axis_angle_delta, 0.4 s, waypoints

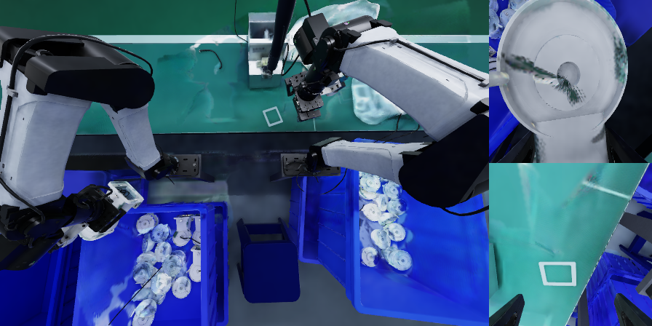R 180 -181 483, 7 3 -100, -96 -29 -7, 90. L -131 389 471, -3 27 -96, 68 71 18, 68. Camera -90 -5 961, 17 -1 -98, -1 -100 1

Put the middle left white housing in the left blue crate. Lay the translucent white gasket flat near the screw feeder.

right position: -0.4 -2.0 2.4; rotation: 0.19 -0.55 0.81 2.8
left position: -5.9 -2.9 -2.3; rotation: 0.12 0.07 0.99 11.0; gripper: 2.7
